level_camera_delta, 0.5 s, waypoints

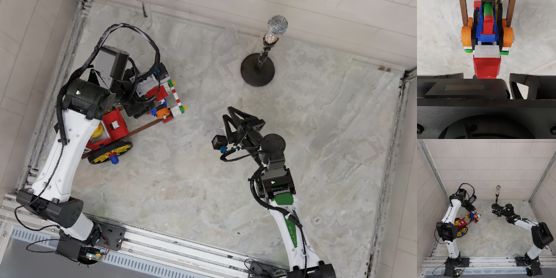R 58 922 191, -57 29 77, -37 74 -56, 29. L -155 894 242, 45 86 22, -46 2 89, 64. Camera 1139, 0 99 13, 100 0 0

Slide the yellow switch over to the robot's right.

R472521506470518519488 L485493500488471499462
